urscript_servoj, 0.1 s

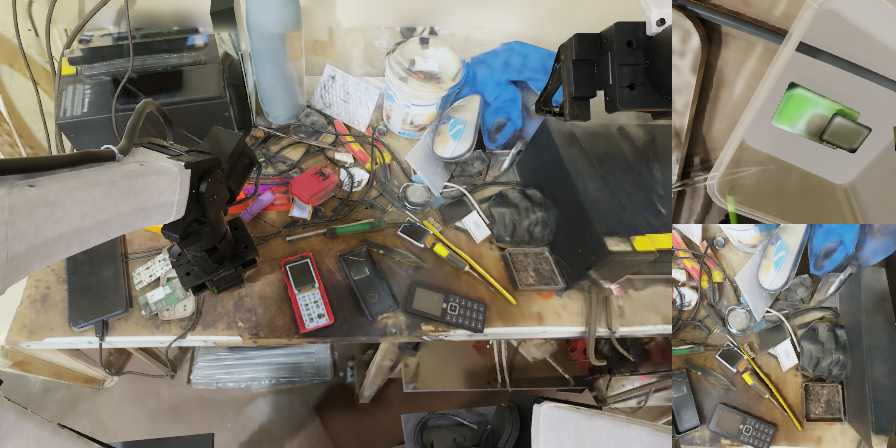R joints -14 77 99 -84 -7 -12, 277 -279 309, 50 0 -87, 0 -100 0, 92. L joints -24 98 56 -48 1 -49, 252 114 13, 0 -1 -100, 42 -91 1, 43. Camera 6 0 578, 50 -8 -86, -9 -100 4
servoj([-0.2475, 1.3507, 1.7339, -1.4581, -0.1167, -0.2060]) # right
rq_move(0) # right
servoj([-0.4254, 1.7166, 0.9749, -0.8362, 0.0178, -0.8579]) # left
rq_move(134) # left

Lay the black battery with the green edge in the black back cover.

servoj([-0.4253, 1.7133, 0.9620, -0.8349, 0.0141, -0.8663]) # left
rq_move(152) # left
